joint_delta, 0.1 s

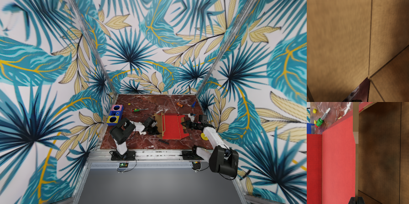R joints -13 63 32 -33 -52 13, 245 -227 125, 44 70 -56, -2 -62 -79, 2. L joints -41 102 40 3 39 -47, 188 -5 17, -13 -73 -67, -4 -67 74, 0. Camera -105 62 890, 63 -2 -78, -1 -100 2

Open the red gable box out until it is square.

R499474468467467464498 L499486525464532556500
